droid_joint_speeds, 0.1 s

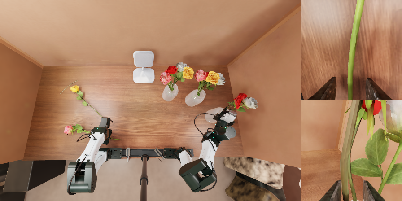R joints -49 73 30 37 -18 -17, 292 -522 238, 85 -52 -11, -49 -84 23, 25. L joints -1 74 22 -49 -9 -79, 104 276 17, -16 19 -97, 96 -19 -20, 34. Camera 149 -7 998, 24 -4 -97, 1 -100 4

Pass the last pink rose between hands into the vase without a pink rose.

[-0.05, -0.22, -0.12, -0.12, -0.04, -0.01, 0.71, -0.01, 0.03, 0.00, -0.02, -0.02, -0.01, 1.00]
